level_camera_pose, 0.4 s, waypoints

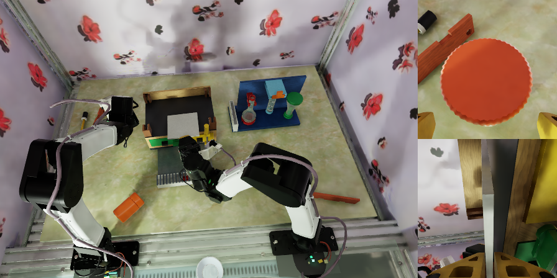R -98 731 446, -36 15 92, 5 99 -14, 5. L -354 756 547, -43 64 64, 83 1 55, 73. Camera 841, -2 85 52, 100 2 0
R475683361464515592505599486005 L411689387457564564583501555073

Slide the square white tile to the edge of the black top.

R477684360467516593505599484000 L411689387457564564583501555074
